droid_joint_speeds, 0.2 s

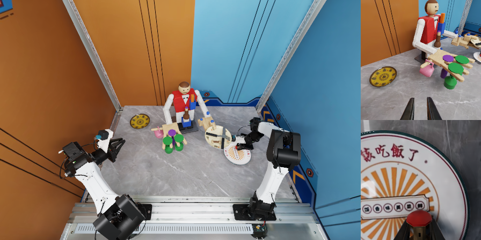R joints -11 117 79 -54 -20 -99, 366 -320 20, 3 34 -94, 100 -4 1, 25. L joints 48 59 54 -57 74 61, 250 339 286, 80 -55 -24, -57 -82 -1, 17. Camera -123 55 885, 64 1 -77, 0 -100 -1

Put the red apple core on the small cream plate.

[-0.01, 0.00, 0.01, 0.02, -0.04, 0.01, 0.60, 0.00, 0.00, 0.00, 0.00, 0.00, 0.00, 0.83]
